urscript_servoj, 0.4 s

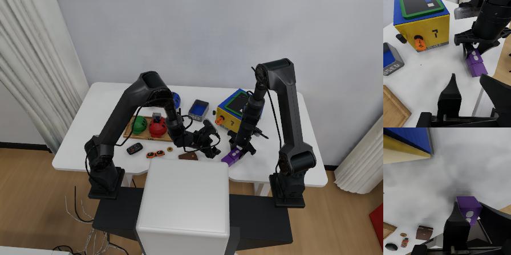R joints 21 129 -44 39 13 31, 230 -177 35, -9 12 -99, -73 -68 -2, 42. L joints -57 132 -46 0 -36 0, 218 -71 89, 35 -62 -70, -86 -50 2, 59. Camera -478 -11 983, 67 3 -74, 5 -100 0
servoj([0.3707, 2.2585, -0.7614, 0.6807, 0.2240, 0.5454]) # right
rq_move(148) # right
servoj([-1.0016, 2.3044, -0.7990, 0.0056, -0.6319, -0.0038]) # left
rq_move(105) # left

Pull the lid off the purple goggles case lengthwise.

servoj([0.3583, 2.2692, -0.7509, 0.7807, 0.2053, 0.6019]) # right
rq_move(255) # right
servoj([-1.0551, 2.3960, -0.9110, 0.0423, -0.5829, 0.0096]) # left
rq_move(107) # left
